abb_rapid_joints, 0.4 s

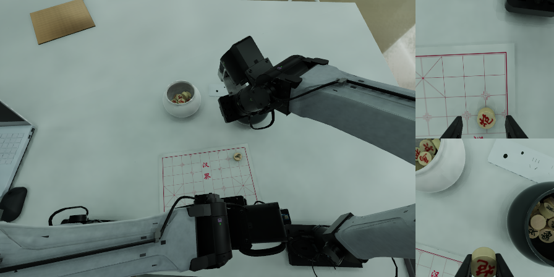R joints 38 101 77 -41 2 14, 337 -58 124, 36 23 -90, 40 -91 -7, 25. L joints -83 103 68 -36 0 0, 46 -82 64, 4 -33 -94, -99 -11 -1, 45. Camera 58 -3 561, 40 1 -92, 2 -100 -1
T_ROB_R: MoveAbsJ [37.9,100.5,76.8,-41.2,2.4,14.2], vmax, fine, tool0;
T_ROB_R: g_MoveTo 24.7;
T_ROB_L: MoveAbsJ [-83.0,102.6,67.8,-35.8,-0.3,0.0], vmax, fine, tool0;
T_ROB_L: g_MoveTo 45.2;

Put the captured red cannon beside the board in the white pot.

T_ROB_R: MoveAbsJ [41.6,113.0,91.9,-39.5,2.6,8.1], vmax, fine, tool0;
T_ROB_R: g_MoveTo 14.1;
T_ROB_L: MoveAbsJ [-83.5,103.7,65.4,-35.5,0.0,0.0], vmax, fine, tool0;
T_ROB_L: g_MoveTo 45.6;
